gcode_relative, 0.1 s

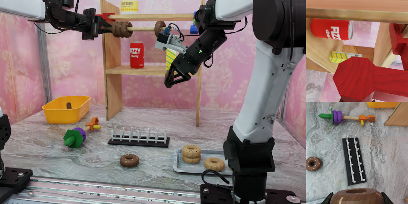R 257 -117 232, 25 67 -69, 97 -15 21, 55. L 427 124 377, 76 -63 -16, 16 -7 99, 13. Camera -508 -185 358, 96 15 -25, 16 -99 0

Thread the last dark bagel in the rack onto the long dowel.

T1 G91 G1 X-2.1 Y-12.5 Z21.8 A-0.4 B-2.6 C-1.8 S43.1
T2 G91 G1 X0.0 Y0.0 Z0.0 A0.0 B0.0 C0.0 S0.0
